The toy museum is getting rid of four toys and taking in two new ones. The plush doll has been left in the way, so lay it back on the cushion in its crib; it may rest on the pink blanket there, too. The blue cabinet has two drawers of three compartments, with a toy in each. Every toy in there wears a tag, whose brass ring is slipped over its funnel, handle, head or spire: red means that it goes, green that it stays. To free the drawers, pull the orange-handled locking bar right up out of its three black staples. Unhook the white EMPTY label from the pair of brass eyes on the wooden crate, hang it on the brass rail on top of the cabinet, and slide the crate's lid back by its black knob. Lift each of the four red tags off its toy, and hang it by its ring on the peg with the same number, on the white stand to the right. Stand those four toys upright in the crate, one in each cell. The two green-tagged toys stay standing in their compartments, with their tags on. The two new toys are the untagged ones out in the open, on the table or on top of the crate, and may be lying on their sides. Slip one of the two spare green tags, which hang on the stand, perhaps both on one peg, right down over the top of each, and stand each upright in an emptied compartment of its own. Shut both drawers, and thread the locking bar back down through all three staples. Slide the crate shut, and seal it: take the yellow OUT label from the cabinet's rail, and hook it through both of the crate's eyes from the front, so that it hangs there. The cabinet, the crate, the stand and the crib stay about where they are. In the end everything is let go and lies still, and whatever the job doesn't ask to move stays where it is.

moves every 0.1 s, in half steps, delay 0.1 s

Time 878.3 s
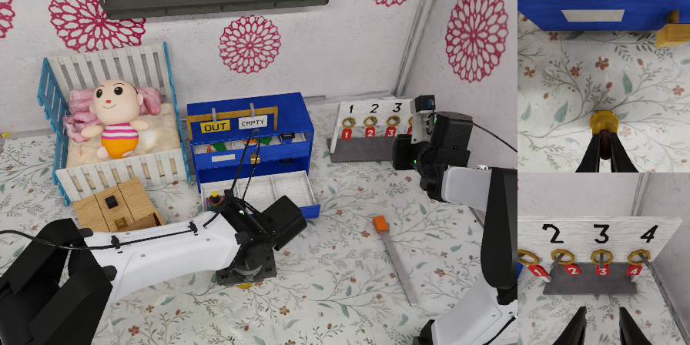C549 R577654411496545589600498505033 L491678344492593535598501519012

L502498498498500500489
L505476505505498497490
L508454512509498494490
L504432511509500495490
L503412509509500497490
L481388507507496495490
L456374506505494493490
L423372509503488492490
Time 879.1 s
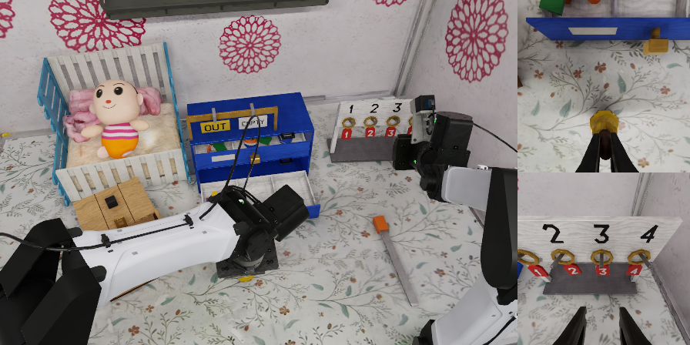C549 R577654411496545589600498505033 L491671345493593535598500520012

L405376511505486495490
L402402505502486498490
L407424500502490502490
L418442496500492502490
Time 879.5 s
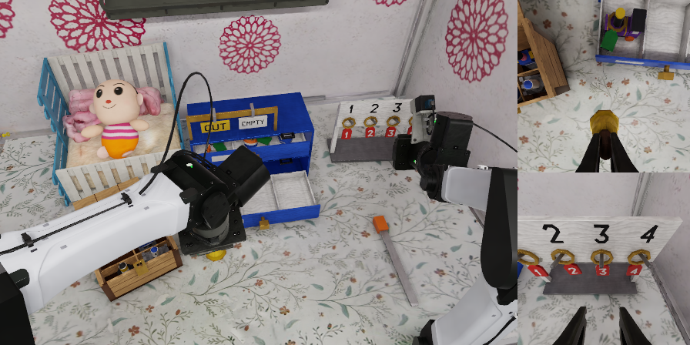C549 R577654411496545589600498505033 L476656348492594534596498529012

L419448498502492502490
L415450499502490500490
L415452499504490501490
L414458503504490501490
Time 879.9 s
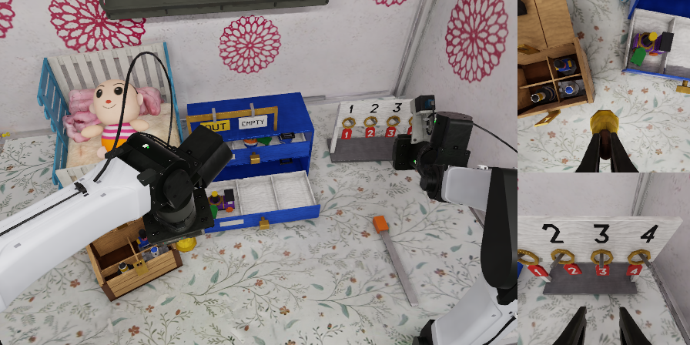C549 R577654411496545589600499505033 L461650349488594532593499537012

L414464503504492501490
L416468503504492501490
L415482507506490503490
L419492512506490503490
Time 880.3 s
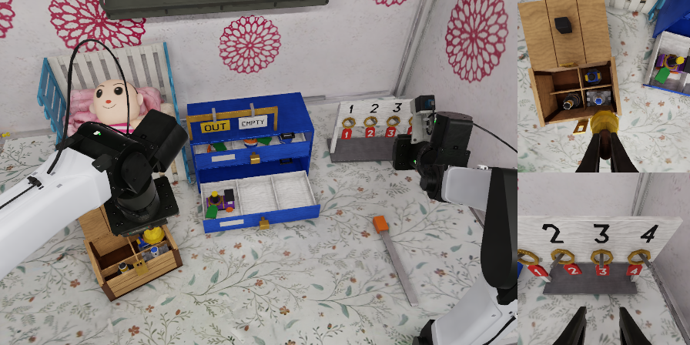C549 R577655411496545589600499505033 L447648351486594530590500544012

L424500517506492501490
L425502519508492501490
L434500519510492500490
L444498517512494500490
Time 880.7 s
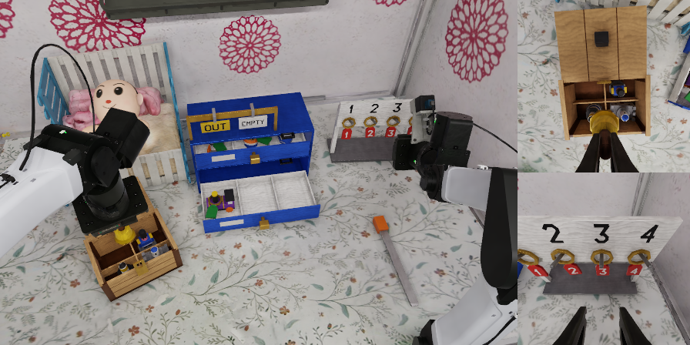C549 R577655411496545589600499505033 L435652352482595526586502550012

L456492517512496500490
L471486515512498500490
L485490514512500500490
L496498509512502500490
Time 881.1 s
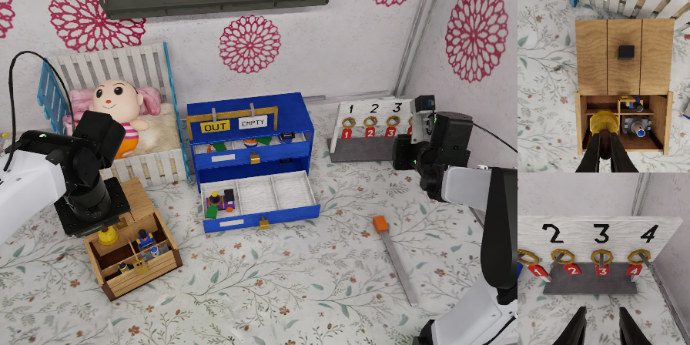C549 R577655411496545589600499505033 L427654354481595526584502554012

L501502506512502500490
L501500506512502500490
L500494510512500500490
L502490511512500500490
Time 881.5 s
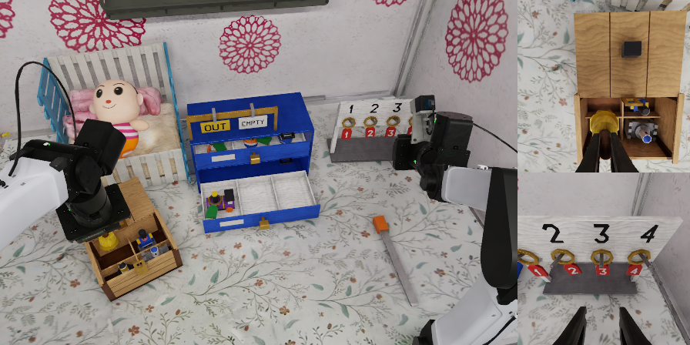C549 R577655411496545589600499505033 L427659353481595525585503553012

L501492508512500500490
L501494506510500500490
L501490506510500502490
L501482508510500500490
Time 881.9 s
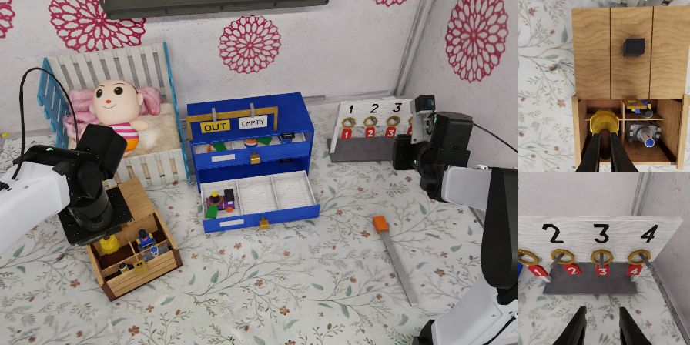C549 R577655411496545589600499505033 L427660353481595525585503553012

L501480508510500500490
L501480508510500500490
L501480508510500502490
L501482506510500502490
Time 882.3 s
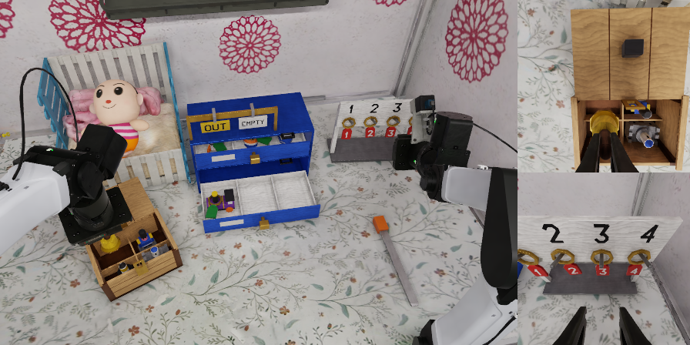C549 R577655411496545589600499505033 L427660353481595526585502553012

L499484504508500501490
L500490502
hold
hold
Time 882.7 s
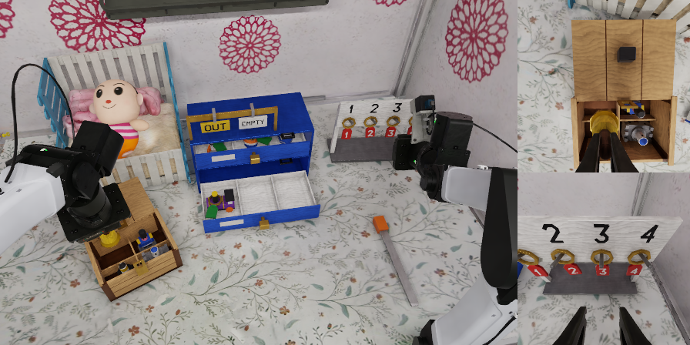C549 R577655411496545589600499505033 L427658354481594530585500553012

L498504500
hold
hold
hold
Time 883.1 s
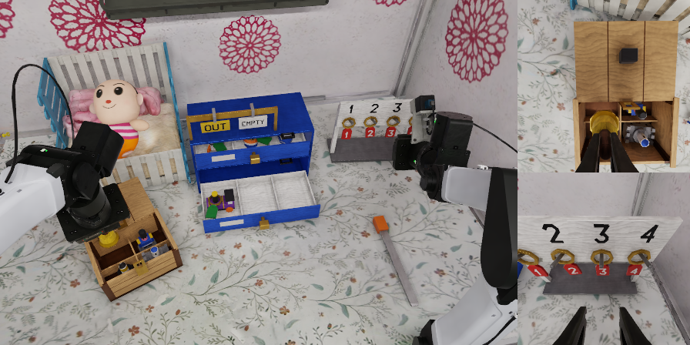C549 R577655411496545589600499505034 L427658354481593530585501553012

hold
L502508500498500500490
L502514500496500501490
L502518500494500501490
L504522501
L506526501
L506526501
L506526501
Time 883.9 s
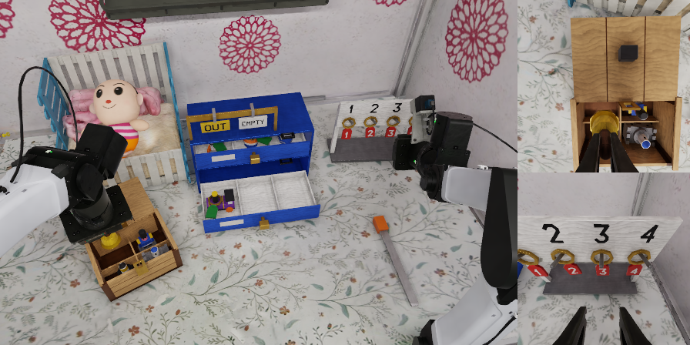C549 R577655411496545589600499505034 L427659354480594529585502553012

L506526503
L504526503
L504526503
L502528502
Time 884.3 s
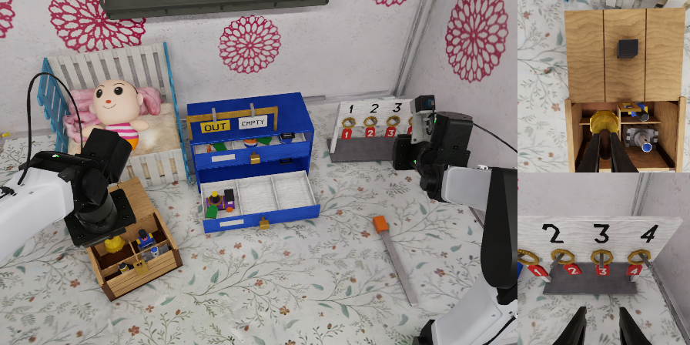C549 R577655411496545589600499505034 L428662354480594529585502553012

L502526502
L502526502
L502526502
L502524502
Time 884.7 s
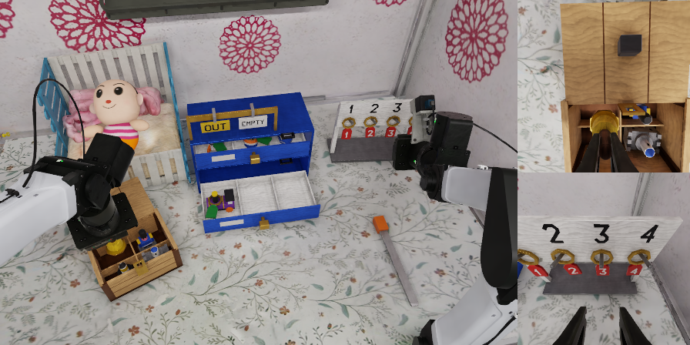C549 R577655411496545589600499505034 L428665354480594529585502553012

L502526502
L502528502
L502526500
L498524502
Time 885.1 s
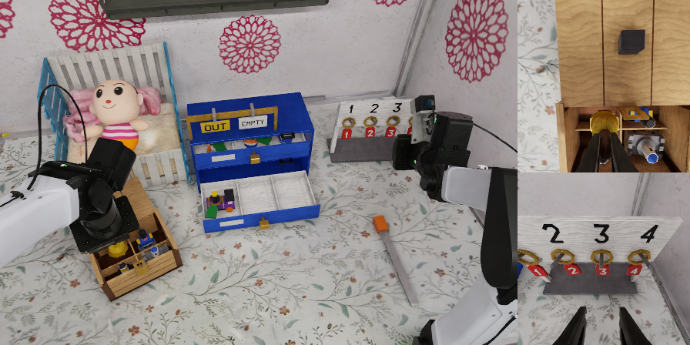C549 R577655411496545589600499505034 L428667354480594529585502553012

L493522505
L489524506
L489522504
L489524504
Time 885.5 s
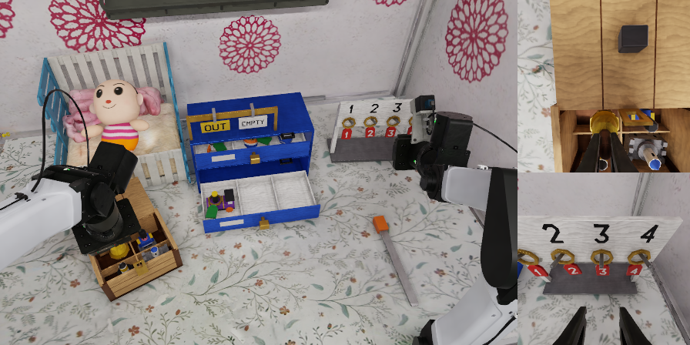C549 R577655411496545589600499505034 L428669354480594529585501553012

L489526504
L491526505
L493528503
L493526503
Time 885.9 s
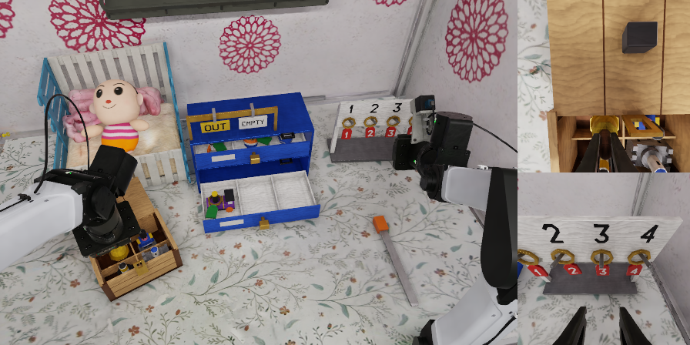C549 R577655411496545589600499505034 L428671355480594529585502553012

L493526503
L493526503
L494526501498500500490
L494524501
